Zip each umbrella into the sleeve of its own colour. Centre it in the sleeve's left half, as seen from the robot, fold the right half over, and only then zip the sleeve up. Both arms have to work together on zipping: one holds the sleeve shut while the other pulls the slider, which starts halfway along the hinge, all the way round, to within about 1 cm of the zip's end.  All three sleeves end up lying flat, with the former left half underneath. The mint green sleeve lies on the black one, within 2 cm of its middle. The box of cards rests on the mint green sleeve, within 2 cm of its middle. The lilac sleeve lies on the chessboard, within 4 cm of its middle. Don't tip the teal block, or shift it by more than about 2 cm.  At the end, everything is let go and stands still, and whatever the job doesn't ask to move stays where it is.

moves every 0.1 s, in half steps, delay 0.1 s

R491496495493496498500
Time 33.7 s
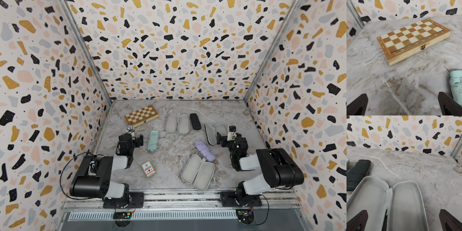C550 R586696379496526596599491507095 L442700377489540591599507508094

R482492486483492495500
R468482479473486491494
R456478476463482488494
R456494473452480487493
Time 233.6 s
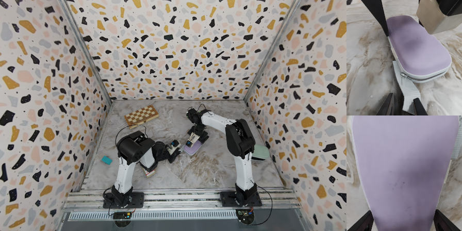C550 R549712372504600496423505564078 L519717357581536546551497414024

R495498494498498501517 L500470520507492492500
R493496495498498501516 L500470520505492493500
R484488490496498508500 L500470520505492493500
R479470489496496511500 L501472517505494493500
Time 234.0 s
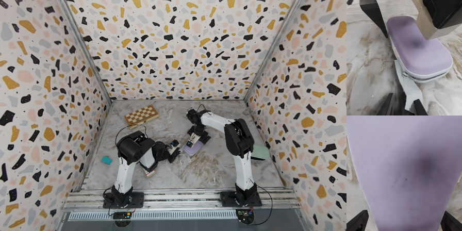C550 R552714373509600497424509564093 L519717357580536547552497415024

R476456489497496512500 L503474513506496495500
R477430487497496512500 L502482509505498496500
R477408487497496512500 L502490503
R484408482496508514500 L503496500
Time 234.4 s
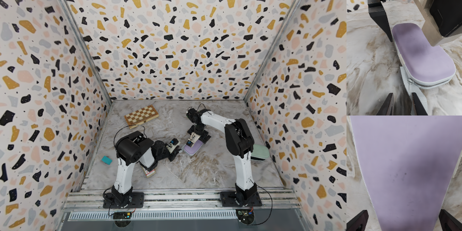C550 R551712373509600497424509564093 L519715359580533550554497416024

R490416477496518514500
R498432468495534517500
R498436468496544518500
R495438471499550521500
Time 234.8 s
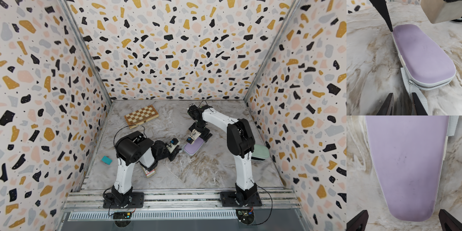C550 R553706373510599495431511572093 L519714359580533550554497416024

R494444467497552522500
R496452462496554524500
R493454462497554525500
R492454463498556527500
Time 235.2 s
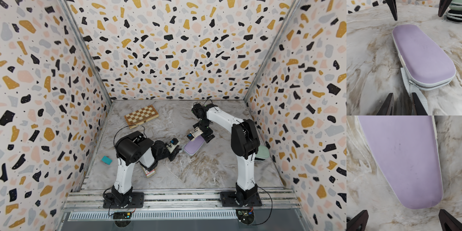C550 R557703371507600494452509587093 L519714359580533550554497416024

R488454469501556527500
R486454473502556529500
R484456477504556528500
R486456478505554529500
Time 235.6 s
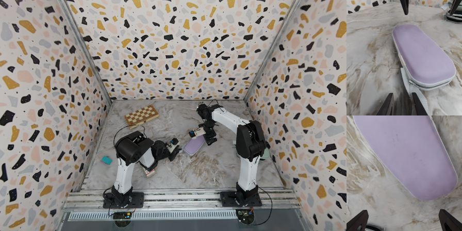C550 R560702367503600492475509596093 L519714359580533550554497416024

R484456480507554528500
R484458480509554528496 L489496493
R484458482509556528500 L480490488
R484458482509556528500 L470480475497500505506
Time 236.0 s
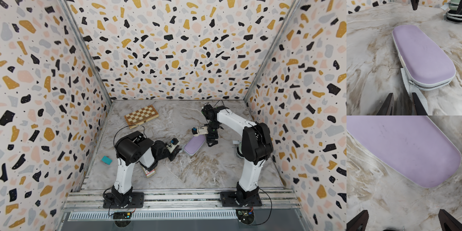C550 R563701363498600494506506600092 L519713359580532551554498416024

R485460487512556529500 L462474468493500511506
R486460486512554529500 L472470468481498525512
R485460487512554529500 L482478471471496538509
R484460490514554527500 L497498477460490549513
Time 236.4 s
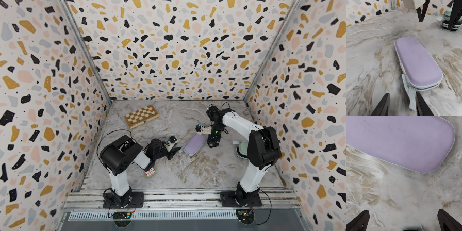C550 R566700361495600498534503594090 L516701357580531552555500416035

R484462490514554527500 L507520479453488557509
R486464488515552526500 L510546480445484563514
R487464490515554526500 L505558483442480569510
R487464493517554525500 L511554491445478566516
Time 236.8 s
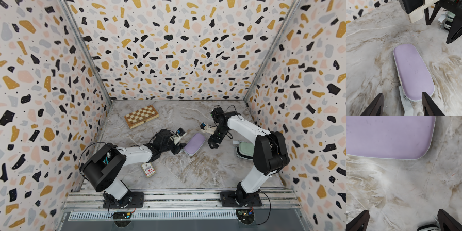C550 R569699359493600504559501581090 L523691359571549550557500418053

R488464494519554524500 L518558496447476565511
R491464495517552522495 L518570496445474563517
R495466497519552521495 L516574498447472562512
R496466498519554518500 L517572499450472560518
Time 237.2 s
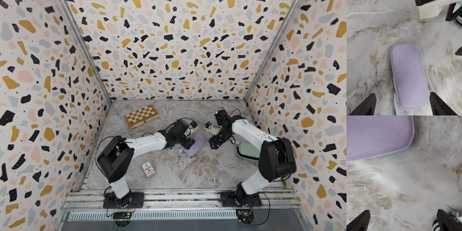C550 R570699356492599509577500564088 L533689362557569545563498423071

R498468497521554517500 L518568501452470555512
R498466497521554517500 L505566493458474551511
R500468497521554517500 L492564486463478544505
R500468500521554514500 L469560476472486535500
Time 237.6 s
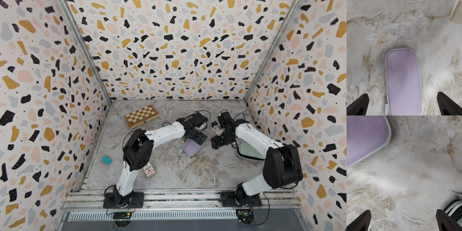C550 R573698355496599516593498537086 L545693368537585536573497432092

R500470500521554514500 L463552476479490529500
R498470501520554512500 L463544476484494522500
R498470501521554511500 L474538483488496520500
R500470500521554511500 L479536486490496516500
